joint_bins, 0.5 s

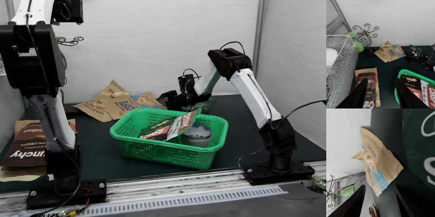R joints 19 141 88 27 -21 81, 577 -45 35, 68 60 -41, -31 -27 -91, 58. L joints -4 65 102 -68 0 0, 277 293 440, 85 -4 -52, -5 -100 0, 56. Camera -674 168 507, 92 -16 -36, -17 -98 0

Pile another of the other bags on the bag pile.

128 128 132 132 128 128 170 128 128 128 128 128 128 162
